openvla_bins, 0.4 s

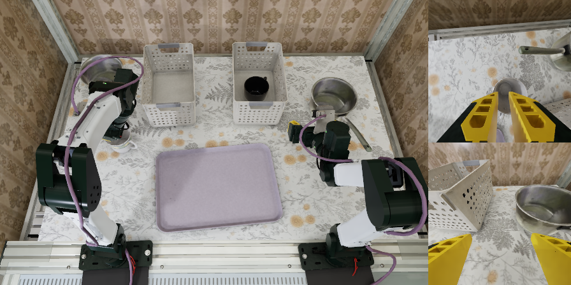R 302 -62 1024, -12 -60 79, 99 -7 10, 94. L -317 -36 955, -49 29 82, 12 -91 39, 16. Camera 956, 0 -48 -88

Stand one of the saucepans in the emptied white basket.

128 128 128 128 128 128 255 115 109 137 112 165 168 44
